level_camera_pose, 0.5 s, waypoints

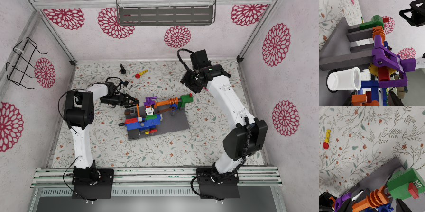R 126 686 455, -23 88 41, 80 41 -43, 46. L -136 806 414, 99 7 -12, 4 -97 -22, 38. Camera 905, -1 90 44, 100 2 0
R531672364477588541580541457046 L466702354599507488504403478038

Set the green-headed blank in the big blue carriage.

R567678368499580560586532460052 L457698357597519486513407465039
